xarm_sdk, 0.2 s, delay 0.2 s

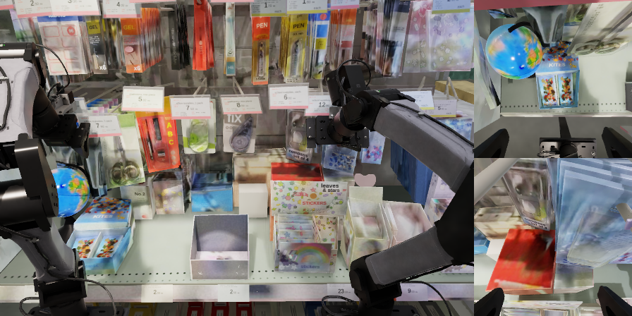R 274 -262 321, 84 -2 -54, -3 -100 0, 92. L 191 354 323, 48 1 -88, 1 -100 0, 92. Camera -517 -37 609, 92 1 -39, 0 -100 -1
right.set_servo_cartesian([273.8, -262.5, 321.0, -179.7, -57.4, -2.1])
right.set_gripper_position(850)
left.set_servo_cartesian([190.6, 354.2, 323.0, -179.8, -28.8, 0.2])
left.set_gripper_position(850)

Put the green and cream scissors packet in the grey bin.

right.set_servo_cartesian([265.3, -259.5, 318.2, -180.0, -65.6, -0.8])
left.set_servo_cartesian([196.9, 346.6, 310.5, -177.7, -36.3, -0.1])
